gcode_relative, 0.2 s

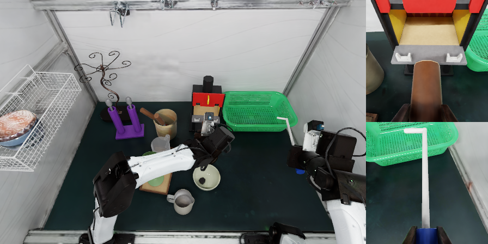R 242 -361 261, 73 -18 -66, -24 -97 0, 22. L 381 -74 184, 88 -6 -48, -7 -100 -1, 33. Camera -78 14 792, 65 1 -76, 1 -100 -1

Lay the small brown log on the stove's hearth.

T1 G91 G1 X0.0 Y0.0 Z0.0 A0.0 B0.0 C0.0 S0.0
T2 G91 G1 X0.0 Y0.0 Z0.0 A0.0 B0.0 C0.0 S0.0
